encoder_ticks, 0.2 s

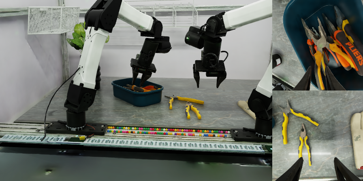R joints 50 72 53 -56 19 48, 202 -151 116, 39 -3 -92, -2 -100 2, 67. L joints -41 110 88 -73 -21 -55, 297 126 91, 16 33 -93, 27 -92 -28, 30. Camera -854 29 394, 96 8 -28, 9 -100 0
2620,2866,2654,1406,2261,2598,67,1586,3301,3053,1221,1806,1418,30

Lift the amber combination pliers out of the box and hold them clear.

2620,2866,2654,1406,2261,2598,68,1596,3303,3021,1264,1804,1427,30
